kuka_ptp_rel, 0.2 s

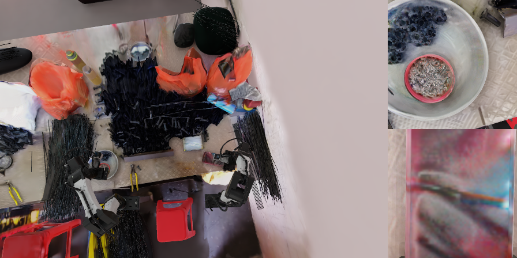R joints -23 97 46 -45 -25 -102, 237 -326 17, 8 43 -90, 98 -21 -2, 74. L joints 35 67 53 -66 10 45, 191 400 137, 24 -5 -97, -19 -98 0, 93. Camera 74 -131 1419, 26 -1 -96, -3 -100 0

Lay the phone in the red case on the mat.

R: PTP_REL {A1 0.19, A2 -0.10, A3 0.02, A4 0.00, A5 0.07, A6 0.23}
R: GRIP(39.5)
L: GRIP(93.9)
